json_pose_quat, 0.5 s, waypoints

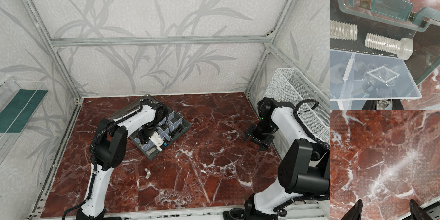R 266 -373 123, -1 2 -100, -70 -72 0, 59. L 355 124 54, 2 29 -96, -83 53 14, 17. Camera -120 36 816, 67 -3 -74, -5 -100 0
{"right": {"position": [0.266, -0.373, 0.123], "rotation": [0.005, -0.926, 0.377, 0.009], "gripper": 0.059}, "left": {"position": [0.355, 0.124, 0.054], "rotation": [0.079, -0.467, 0.872, 0.125], "gripper": 0.017}}

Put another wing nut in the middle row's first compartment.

{"right": {"rotation": [0.005, -0.926, 0.377, 0.008], "gripper": 0.060}, "left": {"position": [0.359, 0.126, 0.064], "gripper": 0.033}}
